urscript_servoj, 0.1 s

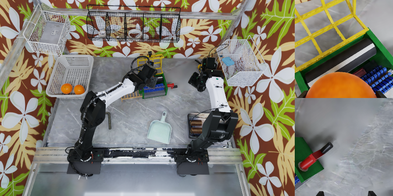R joints -6 93 85 -57 -8 27, 387 -320 188, 43 10 -90, -44 -84 -31, 45. L joints -43 121 104 -30 -16 -16, 444 -58 158, 66 -26 -70, -39 -92 -2, 70. Camera -161 -26 981, 49 -2 -87, 0 -100 2
servoj([-0.1109, 1.6248, 1.4838, -0.9942, -0.1407, 0.4683]) # right
rq_move(129) # right
servoj([-0.7546, 2.1197, 1.8228, -0.5165, -0.2709, -0.2763]) # left
rq_move(62) # left

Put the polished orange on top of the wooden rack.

rq_move(127) # right
servoj([-0.6993, 1.9457, 1.6392, -0.4854, -0.2746, -0.2920]) # left
rq_move(74) # left
